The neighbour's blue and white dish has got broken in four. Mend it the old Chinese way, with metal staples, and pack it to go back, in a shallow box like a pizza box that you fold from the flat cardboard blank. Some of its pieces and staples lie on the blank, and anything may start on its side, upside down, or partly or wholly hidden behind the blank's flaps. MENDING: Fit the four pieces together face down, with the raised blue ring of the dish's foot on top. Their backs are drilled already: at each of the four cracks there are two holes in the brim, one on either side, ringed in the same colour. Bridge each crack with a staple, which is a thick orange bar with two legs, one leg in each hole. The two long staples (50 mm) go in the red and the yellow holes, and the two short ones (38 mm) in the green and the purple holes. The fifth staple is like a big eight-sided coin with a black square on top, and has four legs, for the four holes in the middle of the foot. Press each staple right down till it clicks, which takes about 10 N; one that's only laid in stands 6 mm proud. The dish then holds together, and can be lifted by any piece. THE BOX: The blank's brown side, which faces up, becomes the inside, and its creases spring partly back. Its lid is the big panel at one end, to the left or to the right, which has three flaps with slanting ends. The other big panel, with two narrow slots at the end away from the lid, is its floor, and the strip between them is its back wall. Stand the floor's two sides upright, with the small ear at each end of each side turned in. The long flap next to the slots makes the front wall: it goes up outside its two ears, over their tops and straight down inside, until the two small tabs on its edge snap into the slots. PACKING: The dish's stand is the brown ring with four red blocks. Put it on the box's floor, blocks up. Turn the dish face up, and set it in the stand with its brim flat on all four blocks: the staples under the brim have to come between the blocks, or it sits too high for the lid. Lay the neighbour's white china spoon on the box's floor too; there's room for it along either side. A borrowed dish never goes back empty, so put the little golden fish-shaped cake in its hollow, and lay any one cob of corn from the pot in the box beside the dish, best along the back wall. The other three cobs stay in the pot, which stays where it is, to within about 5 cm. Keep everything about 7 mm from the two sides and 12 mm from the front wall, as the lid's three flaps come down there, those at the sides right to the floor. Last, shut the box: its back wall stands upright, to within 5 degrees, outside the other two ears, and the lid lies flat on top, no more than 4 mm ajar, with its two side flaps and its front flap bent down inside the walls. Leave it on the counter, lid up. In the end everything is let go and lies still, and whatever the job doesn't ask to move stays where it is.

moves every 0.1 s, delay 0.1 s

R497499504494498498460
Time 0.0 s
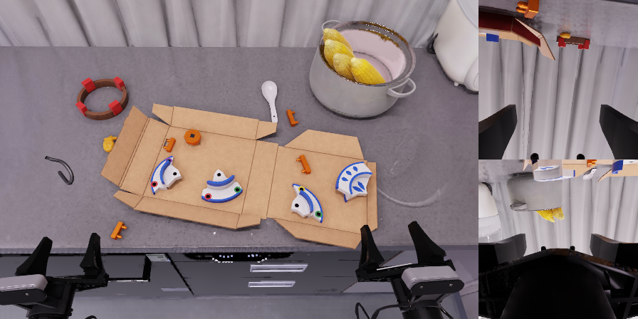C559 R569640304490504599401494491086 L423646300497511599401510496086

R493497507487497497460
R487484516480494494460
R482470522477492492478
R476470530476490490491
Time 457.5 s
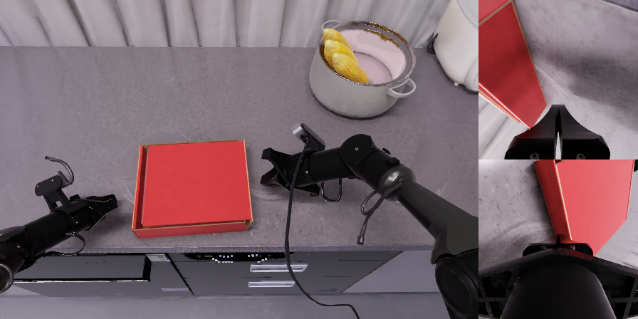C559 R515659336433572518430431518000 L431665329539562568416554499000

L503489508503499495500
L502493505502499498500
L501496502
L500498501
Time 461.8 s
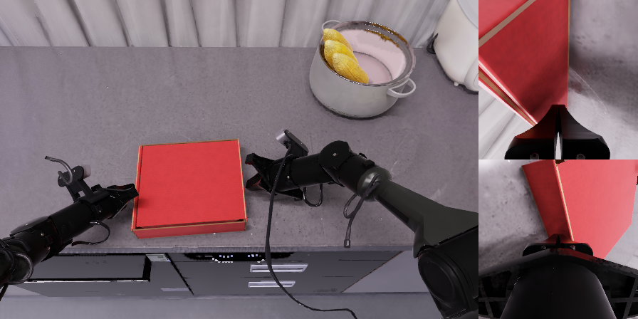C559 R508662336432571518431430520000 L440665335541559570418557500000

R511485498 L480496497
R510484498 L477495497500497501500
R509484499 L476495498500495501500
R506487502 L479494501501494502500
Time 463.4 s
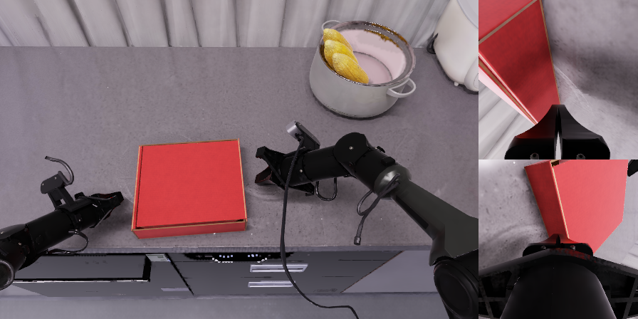C559 R511657335433572518431430518000 L434664330545559567419559502000

L488497506501495502500
L493498504501497501500
L497499502
hold
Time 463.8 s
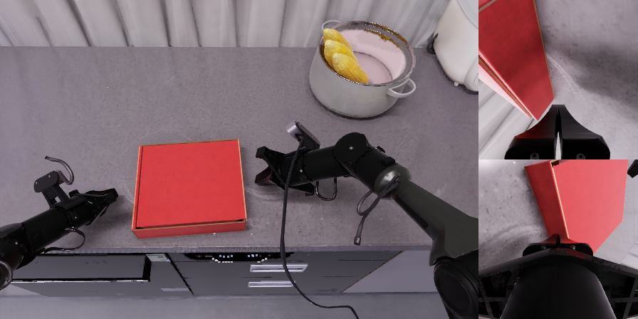C559 R511657335433572518431430518000 L431663331540559570418557499000

hold
hold
hold
R515494501505502496500 L498488511507499504500
R530488502510504493500 L497476522514498508500
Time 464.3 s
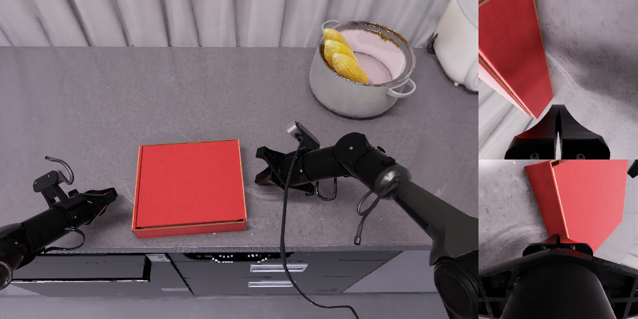C559 R512656335433572518430430518000 L431662332540559571418557499000

R553481502517507487500 L494461535521495513500
R568478501522510483500 L493452541525492517500
R577477498525512480500 L495455538521491518500
R580477496526513478500 L498461532516491518500
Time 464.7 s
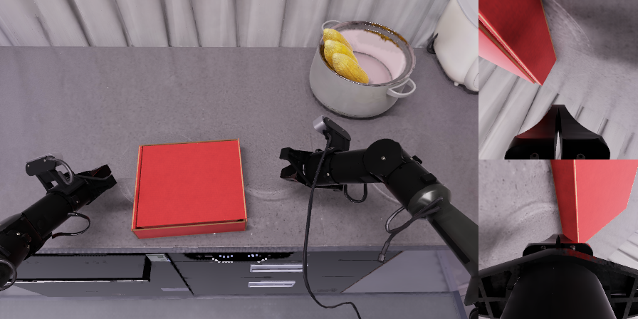C559 R528648335443574536423437508000 L428651342527547584410544504000

R580478493526514476500 L514475520506495517500
R580478491526514475500 L528485511499499517500
R580477486526515473500 L548500495489506515500
R580476483527516471500 L561509483483511514500
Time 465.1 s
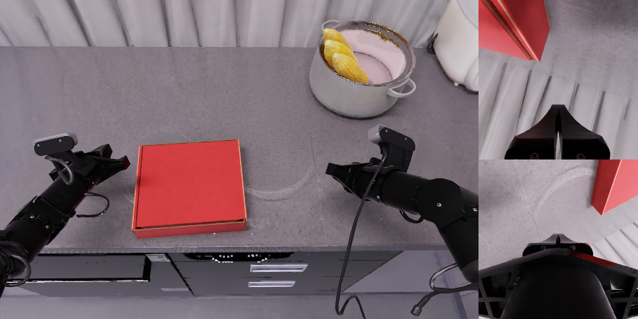C559 R552638329466570563411455503000 L432646349511548587403525499000

R577475478527518468500 L558514473482512514500
R575474475527519466500 L550515469483512515500
R564475478523517469500 L530512476489507514500
R553477482520515473500 L515507484495503514500
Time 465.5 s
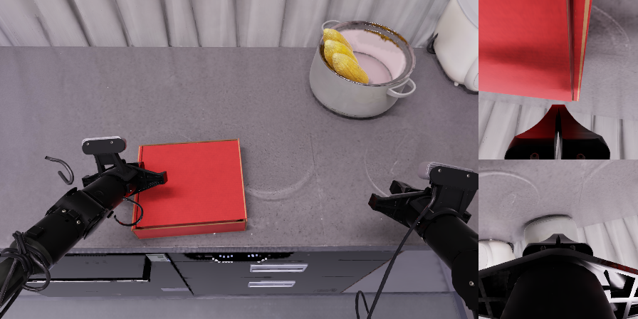C559 R575630318499555583402483510000 L449652340512568572401513504000

R534482494514509482500 L505504494500501512500
R520489504508505488500 L501502499502501510500
R513492510505503493500 L500507503502502507500
R510492512505502496500 L500512503502503506500
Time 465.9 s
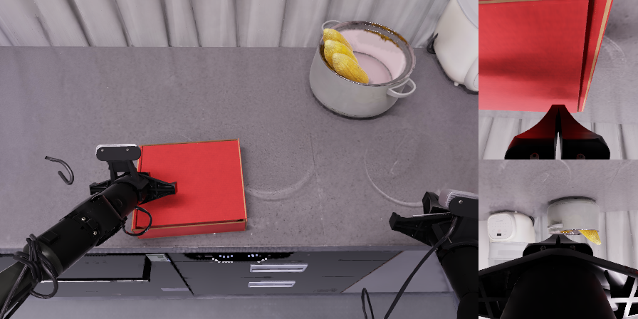C559 R583627311514544588402498517000 L451654336505572569400505502000

R509492513505502496500 L500517503502503505500
R508492513504501496500 L502520503502504505500
R507493512504501497500 L503515503502505505500
R505494509503501497500 L504510503502505505500
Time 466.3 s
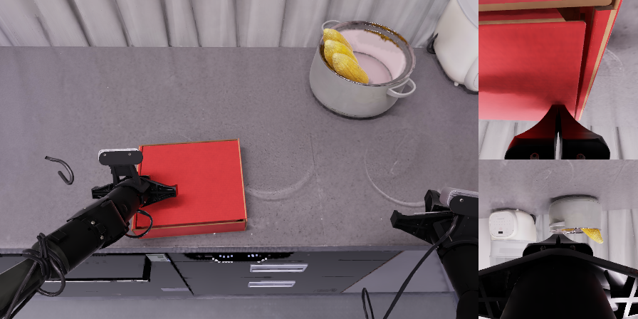C559 R584626313516543589402498518000 L450658337503572570400504500000

R504493506504501498500 L503508501501505505500
R503495503 L502508500500504505500
R500497502 L501508499500504505500
L501508499500504505500
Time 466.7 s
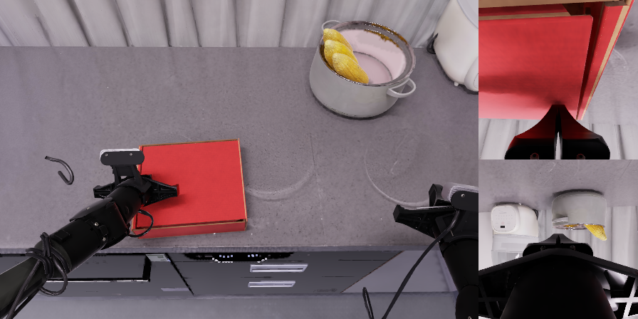C559 R586625315518540590402501519000 L451658337504570571400504501000

L501508499500504505500
L501507499500504505500
L500507499499502503500
L499507498
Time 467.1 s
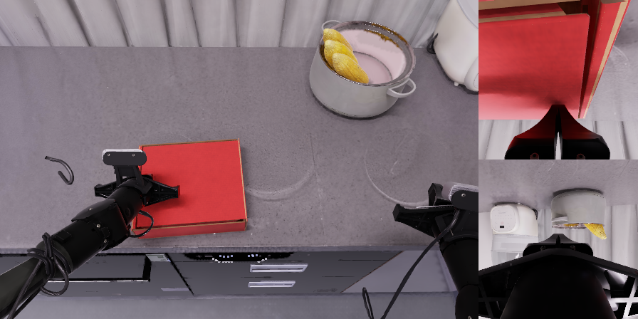C559 R586625315518540590402500519000 L451658338504569572400501504000

L499506498
L499506498
R500500500500500500540 L499499498498500501540
R500500500500500500540 L499491498498500501540
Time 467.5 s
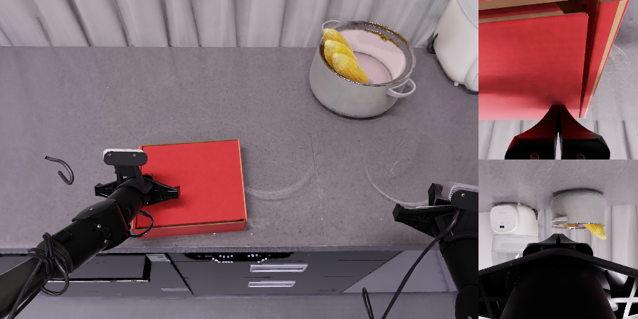C559 R586625315518540590402500519005 L452658338504569572400501505005

R500500500500500500540 L490479497499498501540
R500500500500500500530 L480466497501496500529
R500500500500500500516 L459454491506492499515
R500500500500500500506 L444444487512491497505
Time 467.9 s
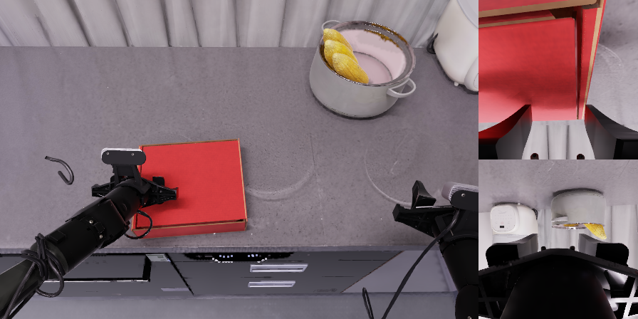C559 R586625315518540590402500519057 L449655335503572569400500504057

R500500500 L434442478515489497500
L432446470517490499500
L437449461519490501500
L442450456522490503500
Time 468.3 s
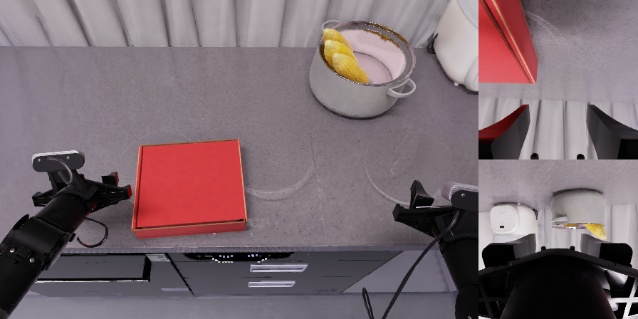C559 R586625315518540590402500519060 L426638326494561579401503490059

L455455458521491505500
L465459462520492506500
L482470478515495504500
L492479492510498503500
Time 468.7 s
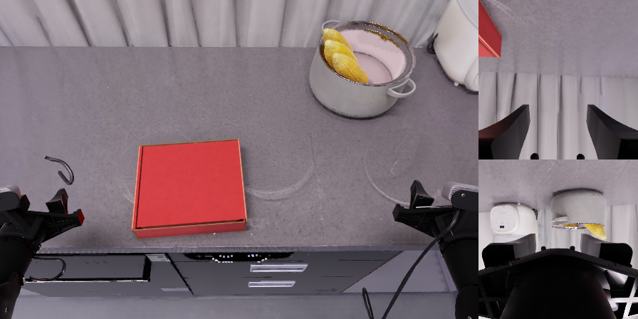C559 R586625315518540590402500519060 L414629313483547587402500481059

L499483501508500501500
L499485504506500500500
L499484505506500500500
L499484505506500501500
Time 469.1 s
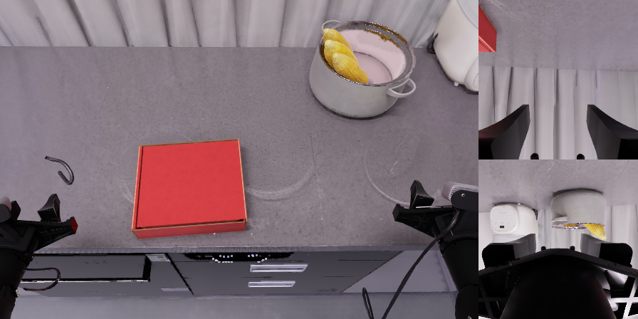C559 R586625315518540590402500519060 L413628310482545588402499480059

L500484505506500500500
L500486504506500500500
L500490503504500500500
L500495502
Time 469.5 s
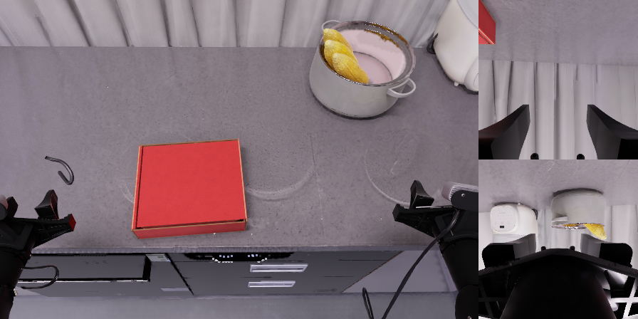C559 R586625315518540590402500519060 L413625311482541589402500481059

L500498501
hold
hold
hold
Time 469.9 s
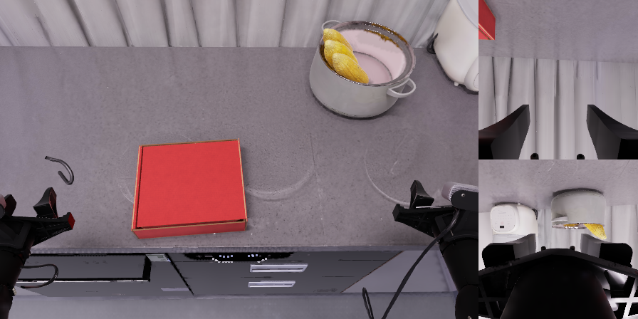C559 R586625315518540590402500519060 L413624312482540590402500481059

hold
hold
hold
hold
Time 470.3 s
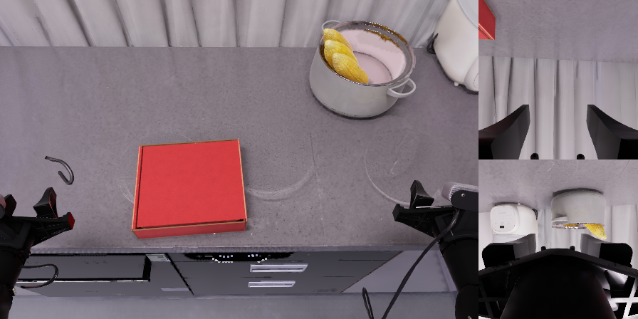C559 R586625315518540590402500519060 L413624312482540590402500481059

hold
hold
hold
hold
